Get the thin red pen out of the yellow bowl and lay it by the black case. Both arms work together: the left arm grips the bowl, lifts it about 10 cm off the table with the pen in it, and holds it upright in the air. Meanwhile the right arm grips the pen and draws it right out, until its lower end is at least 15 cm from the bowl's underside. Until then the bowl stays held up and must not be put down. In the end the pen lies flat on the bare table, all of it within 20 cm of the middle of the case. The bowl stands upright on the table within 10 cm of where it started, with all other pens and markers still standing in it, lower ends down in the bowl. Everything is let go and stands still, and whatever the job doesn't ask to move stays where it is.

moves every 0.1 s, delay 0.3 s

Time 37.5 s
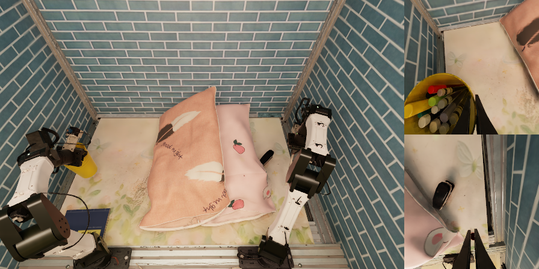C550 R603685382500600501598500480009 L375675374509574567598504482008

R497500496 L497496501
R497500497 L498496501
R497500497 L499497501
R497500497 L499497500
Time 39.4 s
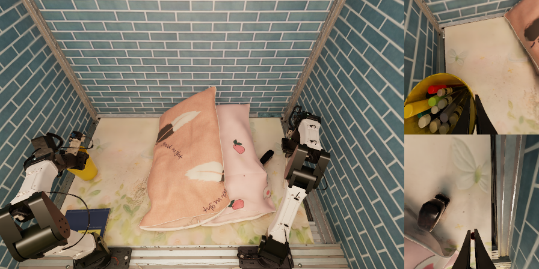C550 R604704389500600500598500480009 L374681374506573568598507484008

R499522503 L500507499
R499518502 L500507499
R499514502500500500518 L500507499498500499520
R498511501499500500518 L500507498498500499520
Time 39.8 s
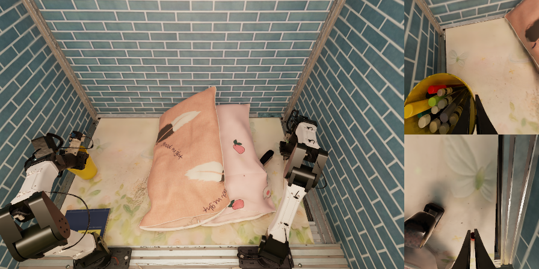C550 R604711390500600499598500480009 L374681375506573568598508484008

R498510500499500501512 L501507498498500499515
R497508498 L503511494496500498500
R498507498 L504512492494500497500
R498506497 L504514491494500497500
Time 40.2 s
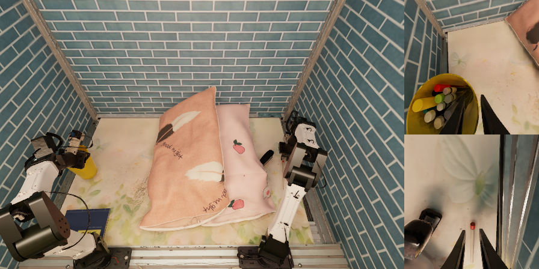C550 R604713391500600500598500480026 L373679376504570571598510484026

R498499497 L505507491493500496500
R498492497 L506500491493500496500
R498477497 L508485490493500497500
R498462498 L509472490494500497500
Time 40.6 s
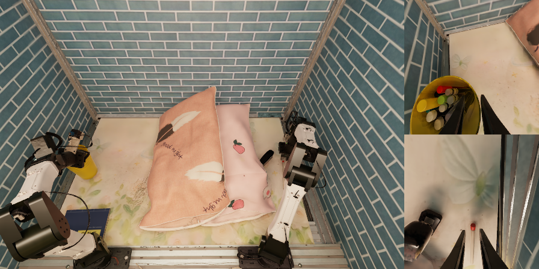C550 R605713391500600501598500480026 L372679377504570572598511484026

R498456497 L510467488493499496500
R497458494497500501500 L510469486492499495500
R495475490495500502500 L510489484490499494500
R494490488494500503500 L510507483488499493500
